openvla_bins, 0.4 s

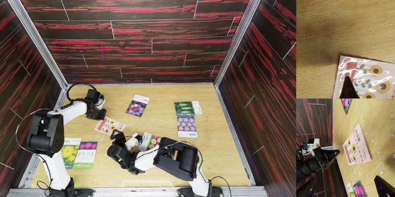R -165 212 862, -38 -42 83, 17 85 50, 95. L -291 116 988, 6 36 93, 99 12 -11, 0. Camera 883, -1 -63 -77

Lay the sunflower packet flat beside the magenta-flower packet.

126 136 142 128 127 126 255 127 146 146 128 128 128 0
